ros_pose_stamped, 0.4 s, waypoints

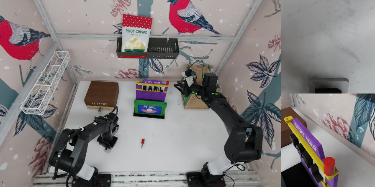R 458 -176 284, 63 71 -31, 75 -66 0, 29. L 184 239 25, -14 6 -99, -40 -92 0, 23. Camera -128 72 919, 63 -3 -78, -2 -100 2
right_pose: {position: {x: 0.4577, y: -0.1757, z: 0.2840}, orientation: {x: -0.740, y: -0.331, z: -0.533, w: 0.241}}
right_gripper: {position: 0.0293}
left_pose: {position: {x: 0.1844, y: 0.2390, z: 0.0249}, orientation: {x: -0.976, y: 0.205, z: 0.075, w: 0.016}}
left_gripper: {position: 0.0231}

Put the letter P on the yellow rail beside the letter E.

right_pose: {position: {x: 0.4581, y: -0.1756, z: 0.2839}, orientation: {x: -0.743, y: -0.329, z: -0.530, w: 0.241}}
right_gripper: {position: 0.0298}
left_pose: {position: {x: 0.1943, y: 0.2336, z: 0.0775}, orientation: {x: -0.978, y: 0.205, z: 0.031, w: 0.013}}
left_gripper: {position: 0.0000}
